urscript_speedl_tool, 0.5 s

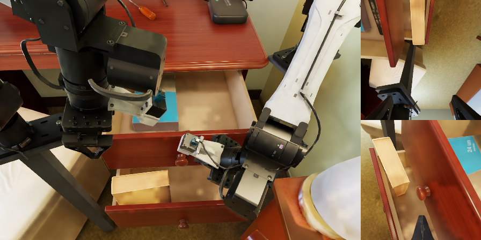R 46 492 262, -60 70 39, 30 -25 92, 0. L -151 334 231, -19 98 -2, 14 1 -99, 81. Camera 842, 0 79 62, 100 0 0

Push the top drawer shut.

speedl(in_tool([-0.013, 0.003, 0.019, -0.05, -0.01, -0.07]), a=5) # right
rq_move(255) # right
speedl(in_tool([0.000, 0.000, 0.000, 0.00, 0.00, 0.00]), a=5) # left
rq_move(38) # left
